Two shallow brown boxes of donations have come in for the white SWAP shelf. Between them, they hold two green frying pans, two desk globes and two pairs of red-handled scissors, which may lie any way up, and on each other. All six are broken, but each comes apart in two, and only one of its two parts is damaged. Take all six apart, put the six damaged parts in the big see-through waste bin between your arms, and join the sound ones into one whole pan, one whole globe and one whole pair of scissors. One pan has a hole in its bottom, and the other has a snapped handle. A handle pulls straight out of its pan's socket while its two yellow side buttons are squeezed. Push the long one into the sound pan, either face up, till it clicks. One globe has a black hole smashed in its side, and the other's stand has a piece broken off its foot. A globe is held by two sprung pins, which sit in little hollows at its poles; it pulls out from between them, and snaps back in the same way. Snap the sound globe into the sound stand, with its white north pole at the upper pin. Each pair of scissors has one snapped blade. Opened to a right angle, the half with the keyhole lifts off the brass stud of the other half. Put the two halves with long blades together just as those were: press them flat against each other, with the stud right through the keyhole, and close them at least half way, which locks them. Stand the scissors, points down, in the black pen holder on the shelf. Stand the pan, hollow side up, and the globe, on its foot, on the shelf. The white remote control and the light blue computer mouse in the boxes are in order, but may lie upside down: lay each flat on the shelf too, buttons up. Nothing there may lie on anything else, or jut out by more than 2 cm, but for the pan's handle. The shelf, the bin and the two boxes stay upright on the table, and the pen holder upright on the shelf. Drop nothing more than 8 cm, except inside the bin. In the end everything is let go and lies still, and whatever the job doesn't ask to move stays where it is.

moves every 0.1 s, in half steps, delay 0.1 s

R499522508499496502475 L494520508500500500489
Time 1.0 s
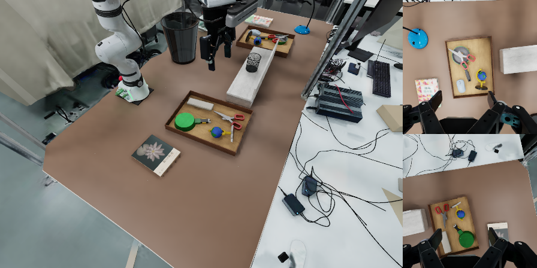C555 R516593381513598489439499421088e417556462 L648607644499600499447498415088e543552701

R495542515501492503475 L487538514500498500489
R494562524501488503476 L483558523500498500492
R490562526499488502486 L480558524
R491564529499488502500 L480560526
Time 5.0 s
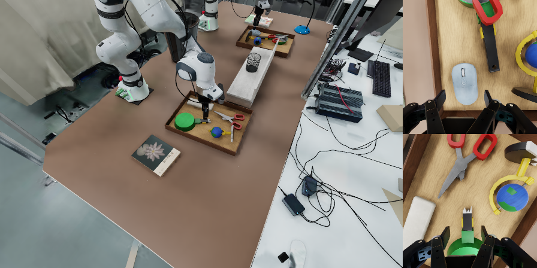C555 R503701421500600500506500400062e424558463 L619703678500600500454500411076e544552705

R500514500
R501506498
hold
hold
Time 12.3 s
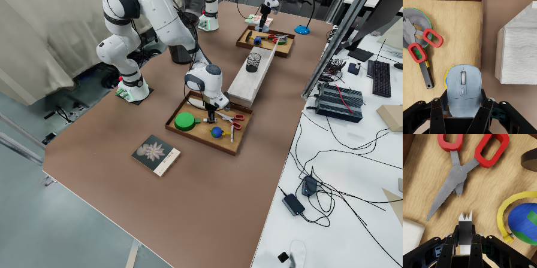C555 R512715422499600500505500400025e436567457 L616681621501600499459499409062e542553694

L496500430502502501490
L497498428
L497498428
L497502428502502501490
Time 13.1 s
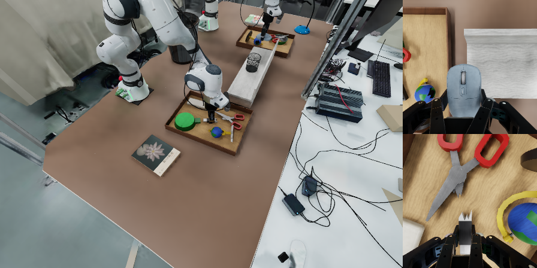C555 R512715422499600500505500400025e436567457 L615683593501600500457500410062e551562679

L499540453
L498526475
L498522484
L499522488
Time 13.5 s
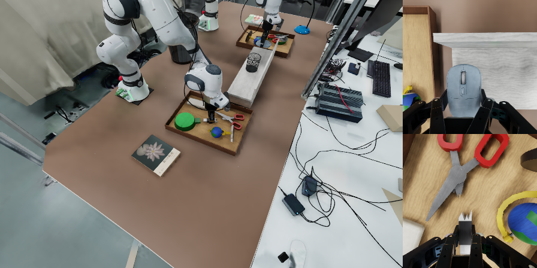C555 R512715422499600500505500400025e436567457 L614691585500600500456500410062e555567673

L499526488
L498524490
L500514496
L501514498
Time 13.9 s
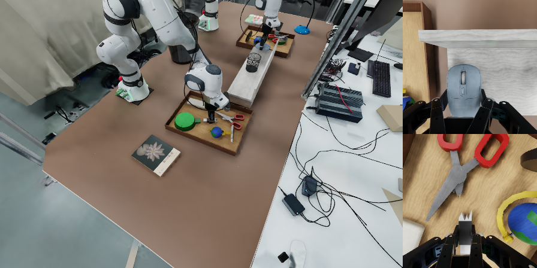C555 R512715422499600500505500400025e436567457 L614695584500600500456500410062e557570671

L499516497
L499514497
L499512497
L499512497
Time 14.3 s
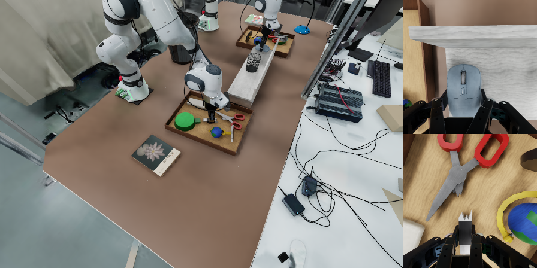C555 R512715422499600500505500400025e436567457 L614698584500600500456500410062e558571670

L499510497
L499504497
hold
hold
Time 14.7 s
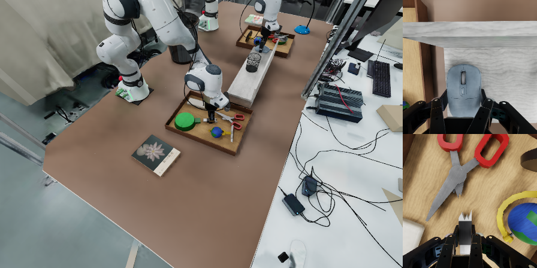C555 R512715422499600500505500400025e436567457 L614700584500600499456500410062e558572669

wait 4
R513500501 L498500499500502500514
R525500503 L498500499500502500514
R532500501 L500500500500500500514
R528502502 L502500501500500500508
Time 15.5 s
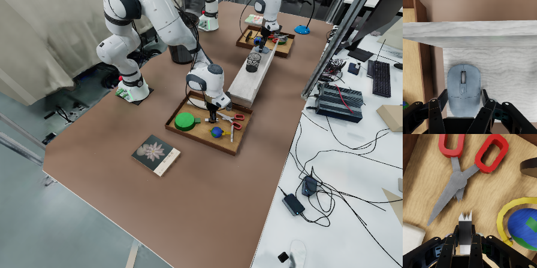C555 R515715422500600500505500400025e437568457 L614700583500600500456500410072e558571669

R513500499 L501478503
L502456505
L511442525500494500500
L518450543499490502500
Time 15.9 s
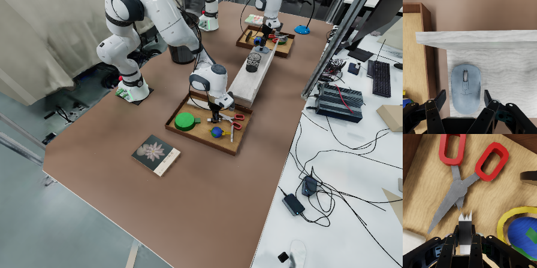C555 R518715422500600500505500400025e439569457 L615696584501600500456500410076e557570670

L526478558499488502500
L527494561499488502500
L528502559499488502500
L528500559499488502500
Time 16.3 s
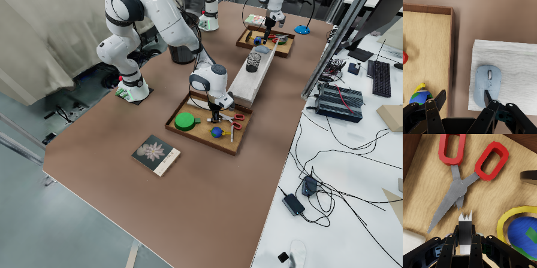C555 R518715422499600500505500400025e439569457 L621690596500600500465500406076e555565677

L530498560500488500500
L530498560500488500500
L528500559497486501500
L529500562497486501500
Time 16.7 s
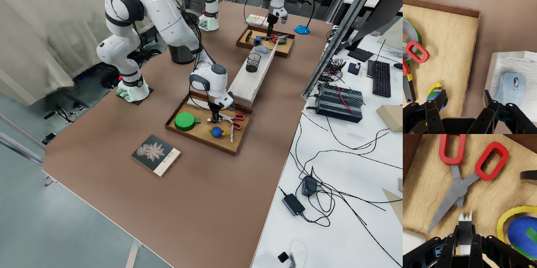C555 R518715422499600500505500400025e439569457 L627689606500600500472500404076e555563681

L531500562499488502500
L530500560500488500500
L529500557499488502500
L528500559499488502500
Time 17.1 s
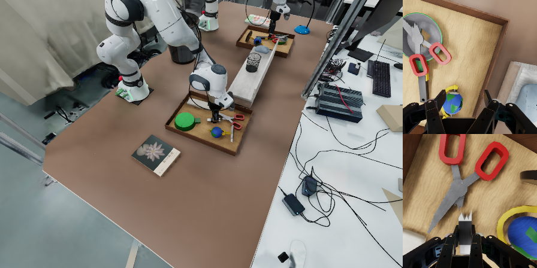C555 R518715422499600500505500400025e439569457 L635689621499600500484500401076e556561686

L530498560499488502500
L530498560500486500500
L528498559500486500500
L528500559499488502500
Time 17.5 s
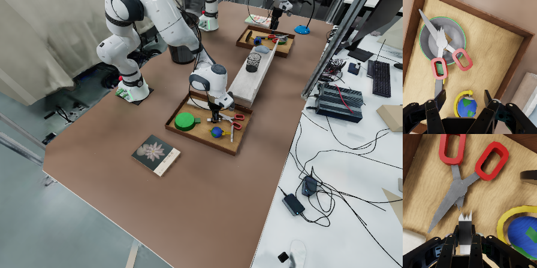C555 R518715422499600500505500400025e439569456 L641689633498600500493500400076e557561689

L529500557497488501500
L527500552497490501500
L515500529
L510502522500494500500
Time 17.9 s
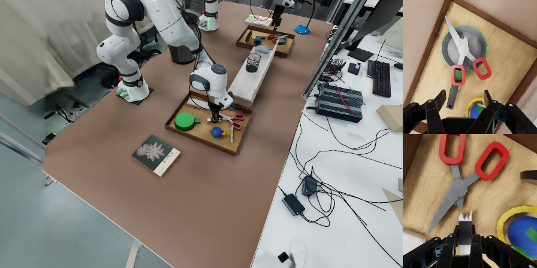C555 R518715422499600500505500400025e439569456 L648689645498600499501499400076e558560692

L510504522500494500500
L513504525500494500500
L510510518
L505514509
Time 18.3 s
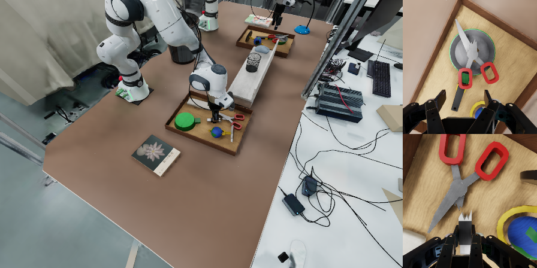C555 R518715422499600500505500400025e439569456 L650690649498600499505500400076e559560693

L506518507500498500500
L506512507
L503512503
L502514501
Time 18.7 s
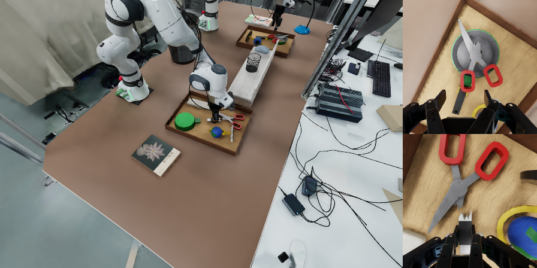C555 R518715422499600500505500400025e439569456 L650692651497600500506500400076e560561693

L502518501
L500514500
L500504500
hold
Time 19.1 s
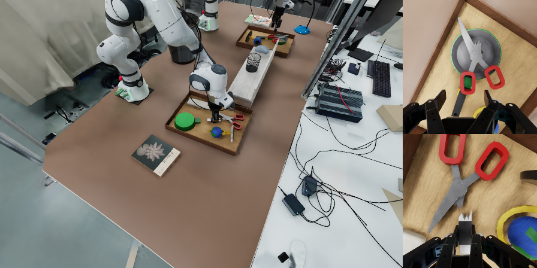C555 R518715422499600500505500400025e439569457 L651695651497600500506500400076e561562692

hold
hold
R499478502 L499518497498500499478
R498454504 L498536495500502500478
R493436521 L498548495500502500481
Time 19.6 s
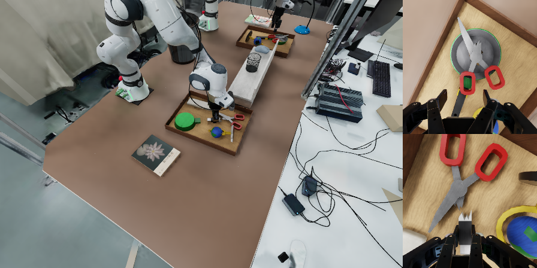C555 R518713422500600500505500400025e437568457 L650696651498600500506500400067e562563692

R486436535 L501544494500500500491
R489466530 L502520496
R488476536 L501518498
R486480546 L501524498
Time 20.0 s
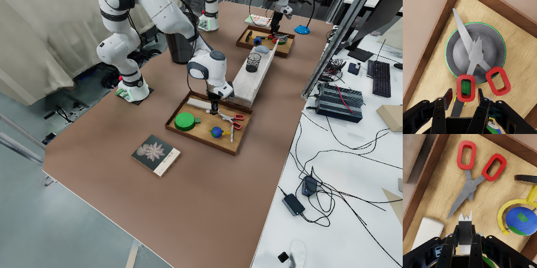C555 R516702428500600500505500400025e430561463 L650703651498600500506500400053e565566690

R479470565 L501532498
R477464564 L501530498
R477470560 L501512498
R482474560
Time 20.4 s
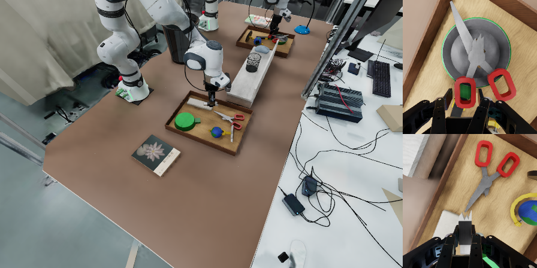C555 R512696440500600500506500400025e424557469 L650708651498600500506500400053e567567688

R480472563
R478470563
R478470563
R479470561
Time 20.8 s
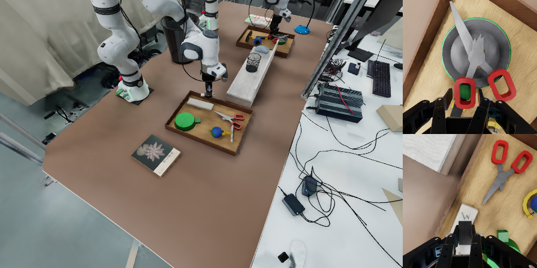C555 R508690452500600500506500400025e416553475 L650709651498600500506500400053e568568688

R481472562
R479472561
R480470563
R480470563
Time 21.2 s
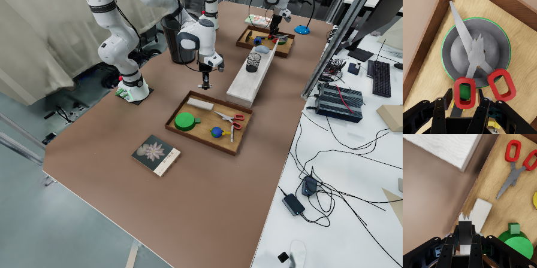C555 R505685463500600500506500400025e409551480 L650709650498600500506500400053e568568688

R480470563
R478472563
R479470561
R478470563
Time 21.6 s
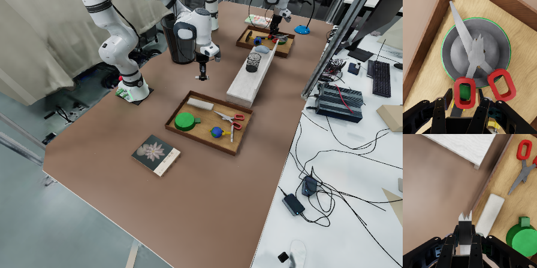C555 R500679477500600499506499400025e399549486 L650709650498600500506500400053e568568688

R480470563
R480472563
R481470562
R478470563
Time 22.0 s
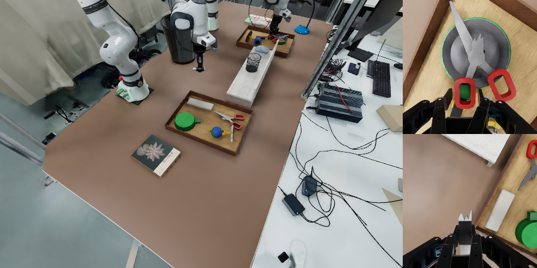C555 R497673488500600499506499400025e392549490 L650709650498600500506500400053e568568688

R478470563
R478470563
R480470563
R480470563
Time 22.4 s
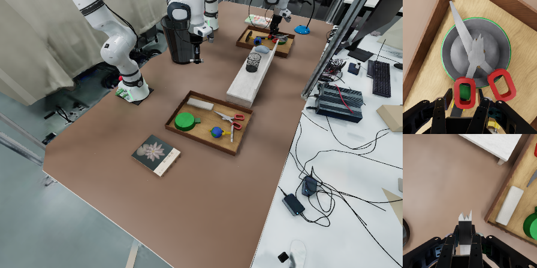C555 R492667502500600499505499400025e383550493 L650709650498600500506500400053e568568688

R481468566
R480468563
R480468563
R480470563
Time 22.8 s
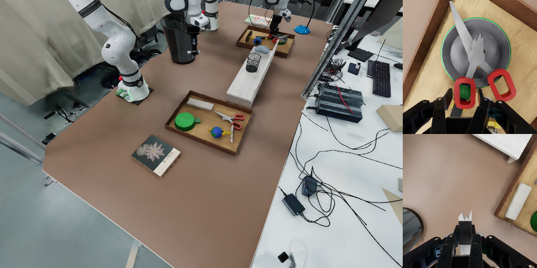C555 R488661515500600499505499400025e377551494 L650709650498600500506500400053e568568688

R480470563
R479468565
R478468563
R479468565
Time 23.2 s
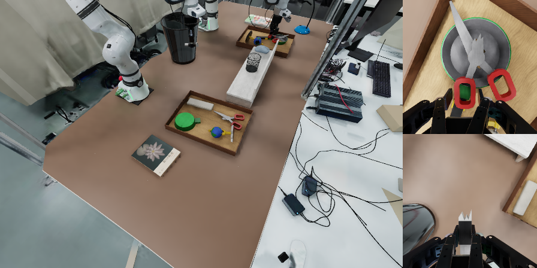C555 R484655527500600499505499400025e374552495 L650709650498600500506500400053e568568688

R480470563
R479468565
R478468563
R477468564
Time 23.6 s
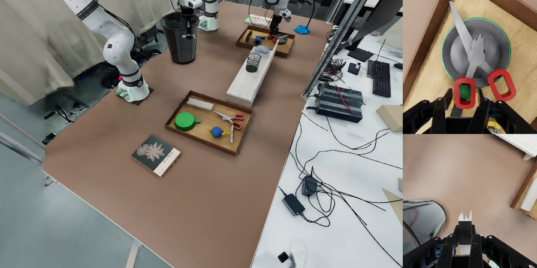C555 R480649540500600499505499400025e372552495 L650709650498600500506500400053e568568688

R480468563
R479468565
R479468565
R479470565
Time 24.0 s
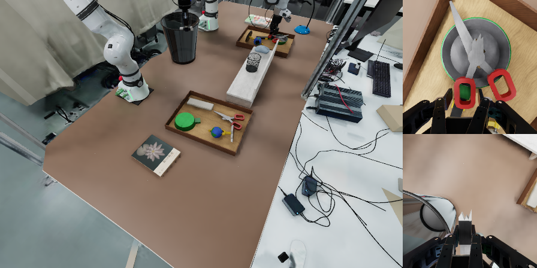C555 R475643552500600499505499400025e371552496 L650709650498600500506500400053e568568688

R480470563
R479470565
R479470565
R481470566
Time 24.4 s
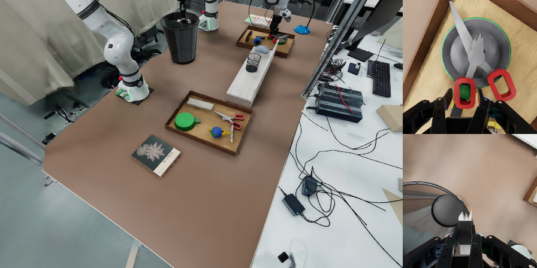C555 R472638563500600500505500400025e373552497 L650709650498600500506500400053e568568688

R482480564
R481492566
R485526548
R492550532
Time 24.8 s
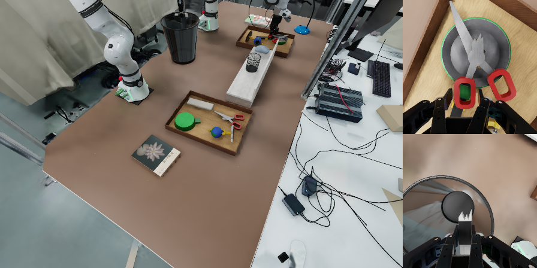C555 R467635578500600500505500400025e378551498 L650709650498600500506500400053e568568688

R501566512
R503560508
R503534503
R500528504
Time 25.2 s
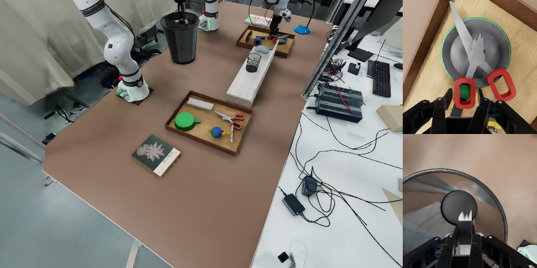C555 R466646580500600500505500400025e382551499 L650709650498600500506500400053e568568688

R500528504
R500530504
R503524503
R500516504
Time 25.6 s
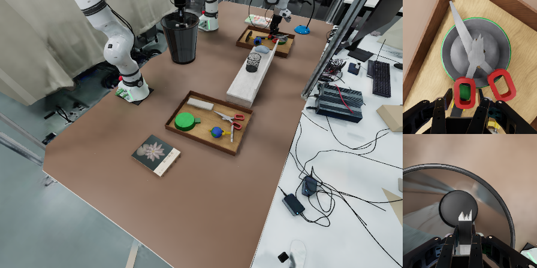C555 R466652580500600500505500400025e384551499 L650709650498600500506500400053e568568688

R500516504
R500514504
R503512503
R500514504
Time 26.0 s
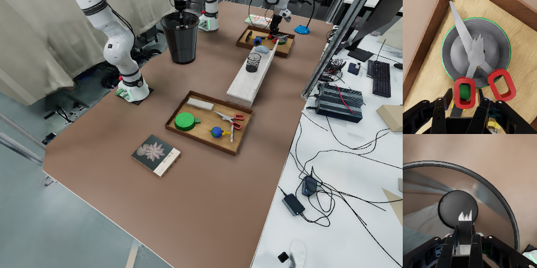C555 R466655580500600500505500400025e385551499 L650709650498600500506500400053e568568688

R500514504
R500510504
R500504504
R500500504
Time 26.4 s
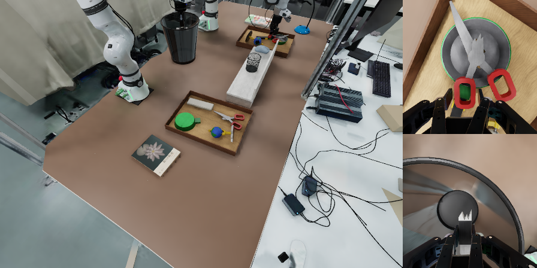C555 R466658580500600500505500400025e387551499 L650709650498600500506500400053e568568688

hold
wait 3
R501500503502500501525 L501500498500502500460
R500500500502500501525 L500500500500502500460
R500500500502500501525 L500500500500500500460
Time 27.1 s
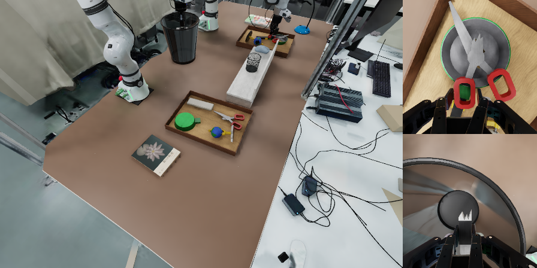C555 R466658580500600500505500400028e387551499 L650709650498600500505500400045e568568688

R498500499500500500517 L500500500500500500460
R498500499500500500509 L500500500500500500460
L500500500500500500460
hold
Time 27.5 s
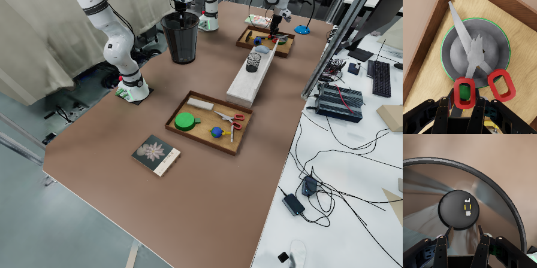C555 R466658580499600500505500400049e387551499 L650709650498600500505500400041e568568688

hold
hold
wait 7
R500478500500500500513 L498476499
R500454500500500500513 L496452498497500501490
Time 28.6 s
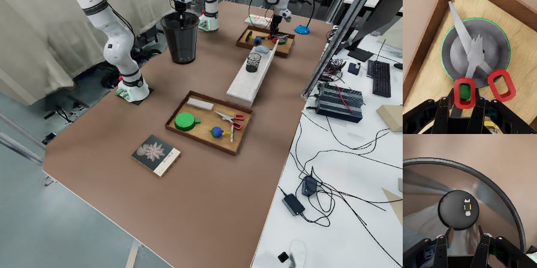C555 R466657580499600500505501400050e386551499 L650708650497600500505500400041e567567689

R509430495505510498511 L483426488494496504490
R519426491513520495500 L470420480489494506490
R530446483519528493500 L459438468485492509490
R529464480519530493500 L458450468482492510490
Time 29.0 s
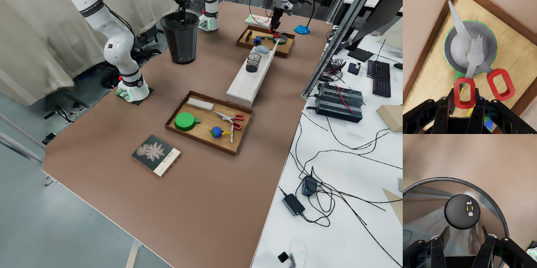C555 R470644579503600507495507400063e379551498 L646695647495600494509494401041e561562692

R532480482520532494500 L456458467484492510490
R534482483521530496500 L457454465482490510490
R535486481521530496500 L452454461482490511490
R536490479521530496500 L453458463483490512490
